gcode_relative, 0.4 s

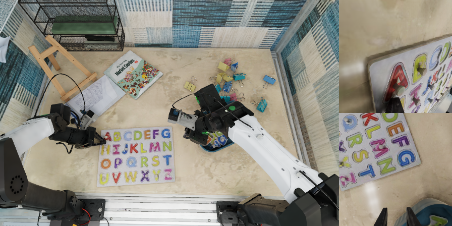R 256 -92 127, 4 47 -88, 96 -26 -9, 21. L 249 244 18, 3 -64 -77, 6 -77 64, 0. Camera 47 -41 791, 40 2 -92, 2 -100 -1

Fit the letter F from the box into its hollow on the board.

T1 G91 G1 X18.6 Y-44.3 Z0.1 A0.1 B0.7 C-9.9 S19.2
